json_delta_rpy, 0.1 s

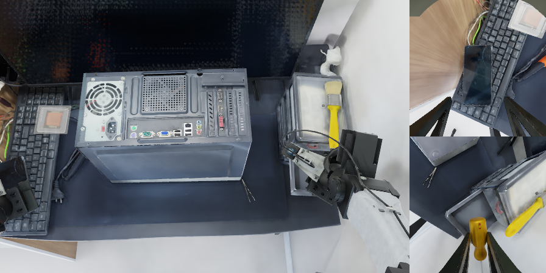R 273 -295 169, 44 -3 -90, 75 -54 39, 29. L 242 434 101, 47 25 -85, 37 -93 -7, 91. Camera 43 -28 952, 38 -1 -93, -2 -100 0

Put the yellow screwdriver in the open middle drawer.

{"right": {"position": {"x": 2.8, "y": 1.6, "z": -8.0}, "rotation": {"roll": 0.4, "pitch": 0.0, "yaw": 0.0}, "grip": 0.15}, "left": {"position": {"x": 3.2, "y": 0.8, "z": -4.1}, "rotation": {"roll": -0.1, "pitch": -0.1, "yaw": -0.4}, "grip": 1.00}}
